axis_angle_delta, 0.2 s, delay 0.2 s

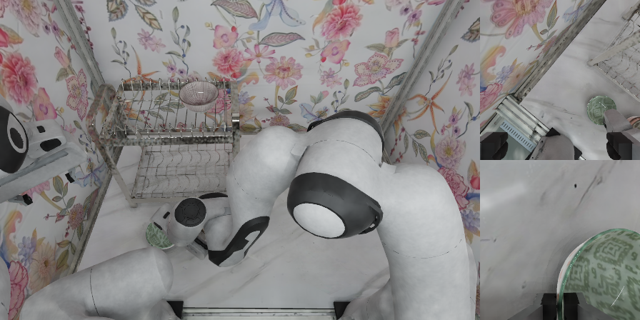R 227 251 57, 17 30 -94, 48 81 34, 5. L 201 470 386, 0 0 -100, 64 -77 0, 78. Camera -129 54 880, 64 0 -77, 0 -100 0

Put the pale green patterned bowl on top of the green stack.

right position: 1.3 -2.5 7.8; rotation: -0.05 0.11 -0.99 3.4; gripper: 0.0
left position: 0.0 0.0 0.0
